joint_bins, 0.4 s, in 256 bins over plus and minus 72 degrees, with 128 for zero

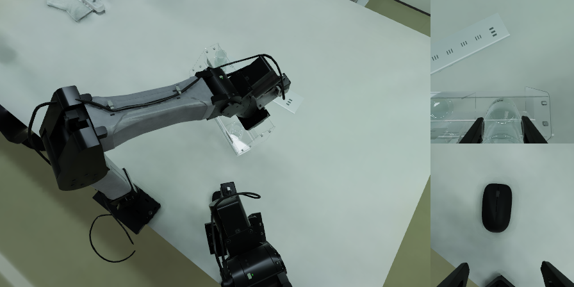R joints 57 61 46 -62 3 11, 111 -65 111, 16 17 -97, 72 -69 0, 81. L joints -25 98 77 -37 1 1, 396 49 140, 47 -23 -85, -44 -90 -1, 43. Camera 104 -17 698, 25 18 -95, 58 -81 0

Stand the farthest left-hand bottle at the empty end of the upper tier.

128 128 128 128 128 128 229 128 132 128 128 128 128 92
